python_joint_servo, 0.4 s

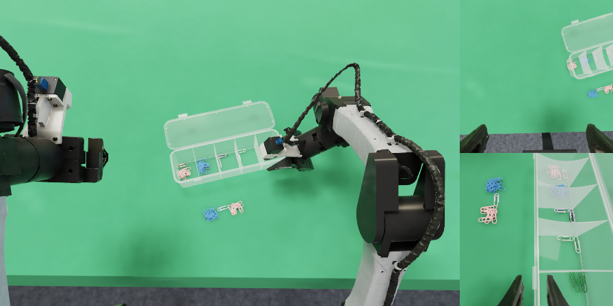R joints 3 123 89 -62 -47 -106, 373 -84 60, -12 72 -68, 96 25 10, 25. L joints 12 76 98 -84 6 12, 272 269 301, 46 -1 -89, -2 -100 0, 93. Camera 49 13 779, 44 0 -90, 1 -100 0
right.servo_j([0.058, 2.155, 1.561, -1.088, -0.817, -1.858])
right.gripper.move(0.025)
left.servo_j([0.205, 1.334, 1.704, -1.474, 0.103, 0.204])
left.gripper.move(0.093)

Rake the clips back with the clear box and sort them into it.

right.servo_j([0.105, 2.058, 1.602, -1.161, -0.710, -1.767])
right.gripper.move(0.026)
